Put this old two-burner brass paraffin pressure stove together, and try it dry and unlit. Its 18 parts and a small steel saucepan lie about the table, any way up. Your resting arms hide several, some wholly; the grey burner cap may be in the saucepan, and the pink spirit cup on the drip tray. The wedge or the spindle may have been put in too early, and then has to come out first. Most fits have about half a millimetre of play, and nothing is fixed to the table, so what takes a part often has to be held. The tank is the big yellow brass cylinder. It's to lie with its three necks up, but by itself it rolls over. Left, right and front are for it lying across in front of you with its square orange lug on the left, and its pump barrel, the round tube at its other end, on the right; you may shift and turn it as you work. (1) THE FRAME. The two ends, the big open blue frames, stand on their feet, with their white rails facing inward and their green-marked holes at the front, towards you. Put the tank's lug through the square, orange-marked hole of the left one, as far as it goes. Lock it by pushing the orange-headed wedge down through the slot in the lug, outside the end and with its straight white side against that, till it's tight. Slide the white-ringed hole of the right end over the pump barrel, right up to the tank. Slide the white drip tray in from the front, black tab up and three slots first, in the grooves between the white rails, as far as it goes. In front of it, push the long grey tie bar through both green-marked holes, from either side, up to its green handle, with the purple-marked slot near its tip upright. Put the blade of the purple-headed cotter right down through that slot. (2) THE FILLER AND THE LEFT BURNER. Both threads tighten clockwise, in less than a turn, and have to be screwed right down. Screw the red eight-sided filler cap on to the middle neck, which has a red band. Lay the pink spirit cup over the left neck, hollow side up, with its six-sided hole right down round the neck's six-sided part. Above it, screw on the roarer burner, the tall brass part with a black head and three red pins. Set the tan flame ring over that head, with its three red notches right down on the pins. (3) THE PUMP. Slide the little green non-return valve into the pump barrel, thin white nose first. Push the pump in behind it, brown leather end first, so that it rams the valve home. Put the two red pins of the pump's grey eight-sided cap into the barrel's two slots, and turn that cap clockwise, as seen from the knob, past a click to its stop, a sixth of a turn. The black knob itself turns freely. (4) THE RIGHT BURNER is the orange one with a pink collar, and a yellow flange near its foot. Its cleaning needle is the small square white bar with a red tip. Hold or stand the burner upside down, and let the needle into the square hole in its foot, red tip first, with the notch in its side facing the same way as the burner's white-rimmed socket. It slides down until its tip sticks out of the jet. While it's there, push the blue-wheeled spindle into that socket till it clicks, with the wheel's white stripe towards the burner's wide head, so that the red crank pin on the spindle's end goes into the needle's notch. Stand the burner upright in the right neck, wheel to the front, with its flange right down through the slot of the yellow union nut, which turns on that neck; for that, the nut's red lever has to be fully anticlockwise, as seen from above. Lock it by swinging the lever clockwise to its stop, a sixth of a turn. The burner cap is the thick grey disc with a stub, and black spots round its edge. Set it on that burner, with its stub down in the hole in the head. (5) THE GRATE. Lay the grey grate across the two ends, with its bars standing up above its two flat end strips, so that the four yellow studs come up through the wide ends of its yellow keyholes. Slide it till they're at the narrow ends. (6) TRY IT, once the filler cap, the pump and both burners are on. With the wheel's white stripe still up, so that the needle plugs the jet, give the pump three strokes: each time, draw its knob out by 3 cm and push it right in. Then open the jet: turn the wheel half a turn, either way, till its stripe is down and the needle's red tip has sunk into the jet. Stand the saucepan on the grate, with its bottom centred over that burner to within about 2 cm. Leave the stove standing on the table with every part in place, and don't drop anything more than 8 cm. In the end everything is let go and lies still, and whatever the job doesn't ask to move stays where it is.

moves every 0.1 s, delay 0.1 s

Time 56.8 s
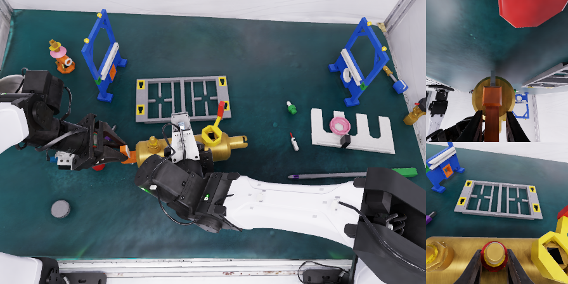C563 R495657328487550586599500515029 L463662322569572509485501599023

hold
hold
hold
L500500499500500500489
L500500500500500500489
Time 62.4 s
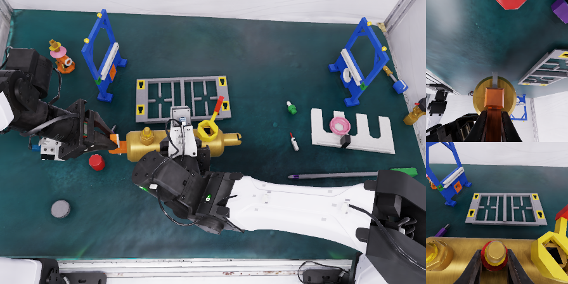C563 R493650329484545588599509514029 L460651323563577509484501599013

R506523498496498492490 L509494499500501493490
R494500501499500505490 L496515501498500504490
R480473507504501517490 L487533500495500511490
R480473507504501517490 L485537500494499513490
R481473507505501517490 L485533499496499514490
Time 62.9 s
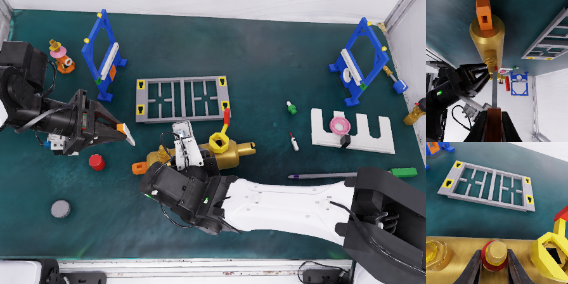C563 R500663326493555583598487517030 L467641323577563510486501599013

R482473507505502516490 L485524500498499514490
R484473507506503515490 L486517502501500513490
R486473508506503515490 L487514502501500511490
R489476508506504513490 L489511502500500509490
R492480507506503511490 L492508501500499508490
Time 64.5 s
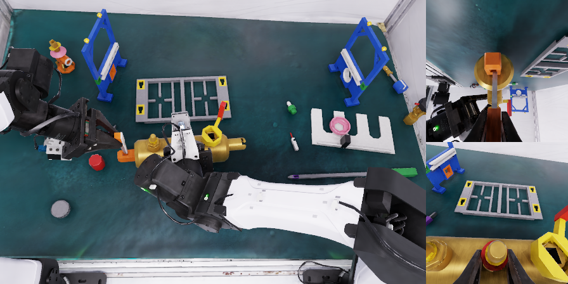C563 R495656328487550586599500515030 L463648322567574509486501599013

R501502500 L482481474507508524490
R501502500 L477493472505508526490
R501502499 L474503471503508528490
R500502499 L471510475503508529490
R500502499 L469515478503508529490
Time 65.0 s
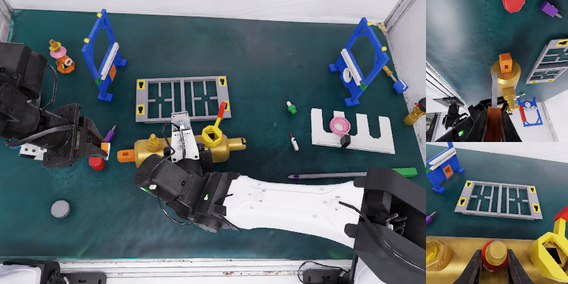C563 R495656328487550586599500515030 L458642313546588512496488599013

L467521481503508529490
L465525485502509529490
L465527490503509530490
L464528495504509530490
L465529501505510530490
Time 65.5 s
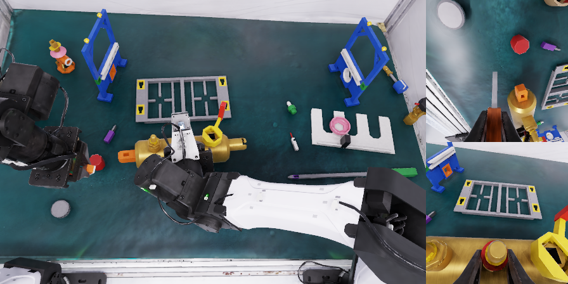C563 R495656328487550586599500515030 L449650306517598511510487599013

L465528507506510530490
L465528512507510530490
L466528515508510530490
L467527518508510530490
L468526520508510530490
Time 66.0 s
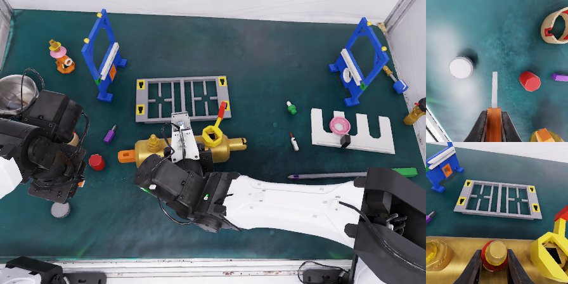C563 R495656328487550586599500515030 L439662305487598515525489596013

L470524523508510531490
L472521525508509530490
L478511522507507523490
L480507523508506522490
L483505522508506521490
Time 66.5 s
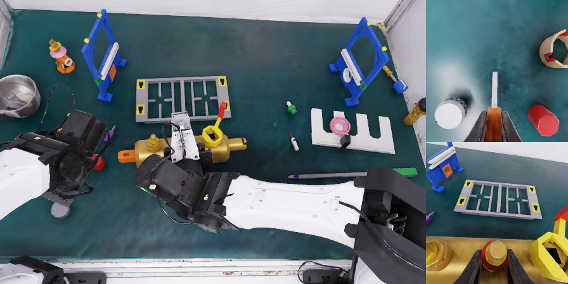C563 R495656328487550586599500515030 L431673309462590522538494592013

L484508519506506521490
L486505514504505517490
L488501515505504516490
L490500514504504515490
L491501513503504515490
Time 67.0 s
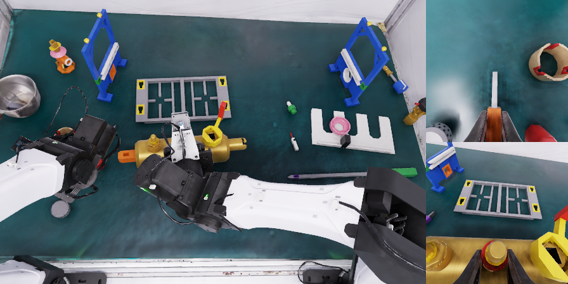C563 R495656328487550586599500515030 L428676314450582529544495590013

L490502511503503514490
L490501511503503514490
L490501511503503514490
L491500508502503513490
L492499505502502510490
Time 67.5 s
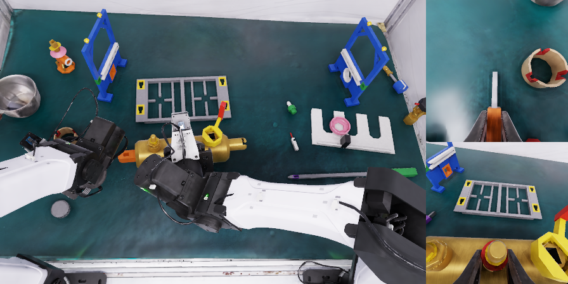C563 R495656328487550586599500515030 L427678318443576532547497588013

L493497503501502508490
L493497502500502507490
L494497501500501507490
L493498501500501507490
L494499500500501506490
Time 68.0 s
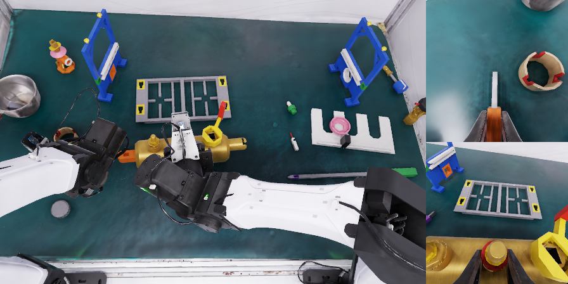C563 R495656328487550586599500515030 L426678319441573534548497588013

L496499500499501504490
L498499500
hold
hold
hold
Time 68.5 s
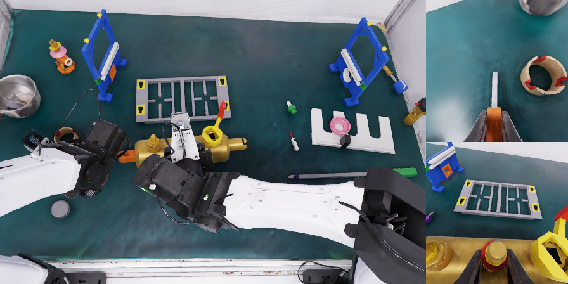C563 R495656328487550586599500515030 L425677318438570535549500587013

L501503501
L501506501
L501509501
L501507501
L501507500
L501508500
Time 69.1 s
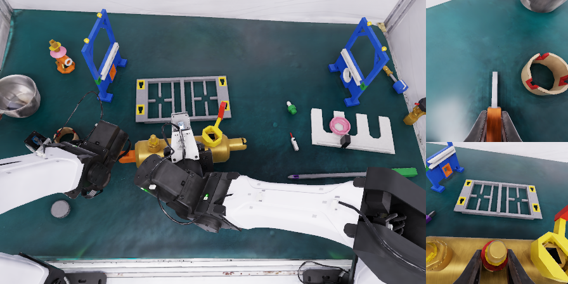C563 R495657328487550585599499515030 L425679319438570534549501587013

L501508499
L501508499
L501505500
L501504499
L501504498
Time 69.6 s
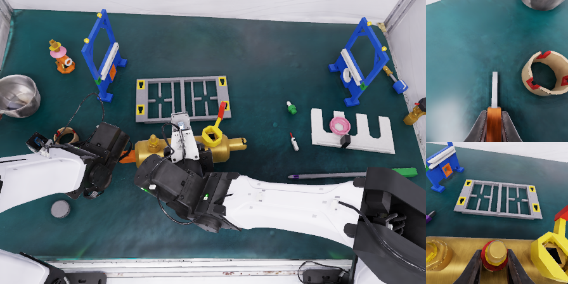C563 R495657328487550585599499515030 L425681319437570535549500587013

L501504498
L501504498
L501504498
L502504497
L502504497
L501504497
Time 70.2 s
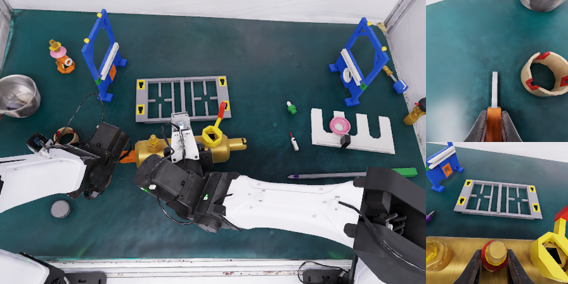C563 R495657328487550585599499515030 L425681319437569535549500587013

L501504497
L501504497
L502504497
L502504497
L501502499499500499490
L500500500500500500490
L500500500500500500519
L500500500500500500519
L500500500500500500516
L500496503
L500496503
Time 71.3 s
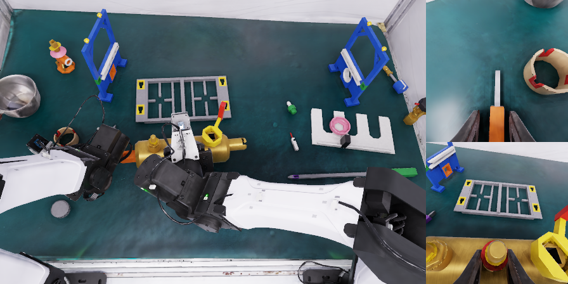C563 R495657328487550585599499515030 L425682318437570535549501587031

L500496503
L501491502
L502486502
L504473501
L507461500
L505467499
L501479497
L497492494498499502500
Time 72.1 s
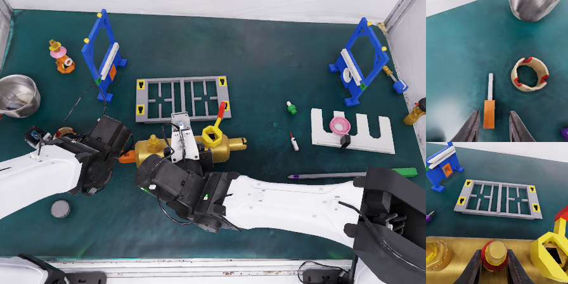C563 R495657328487550585599499515030 L427673320438570537550498587031

L497495496
L499495499
L499495501
L500494502
L500495503
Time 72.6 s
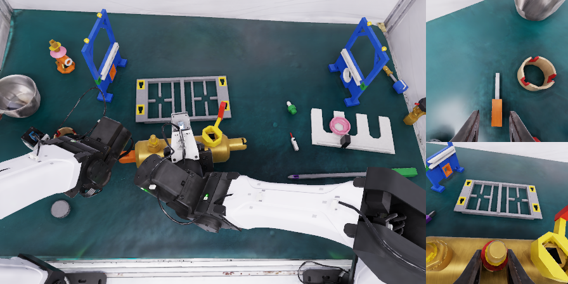C563 R495657328487550585599499515030 L427673318437570534549502587031

L500495503
L500497502
L500498501
hold
hold
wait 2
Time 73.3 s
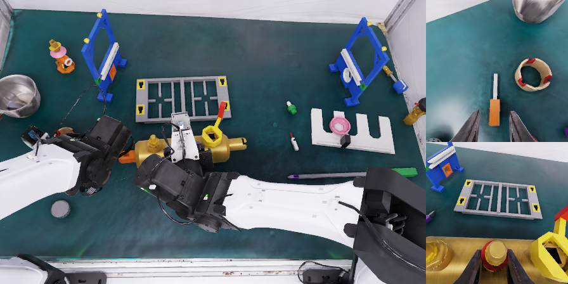C563 R495657328487550585599499515030 L427672318437570535549500587031

R500500500504500497490 L501494504494504498500
R500501500507501493490 L502489508488509495500
R500500500507501494490 L504484510484514492500
R501499500506501495490 L504484507480518491500
R502495500505501497490 L505486503478522490500
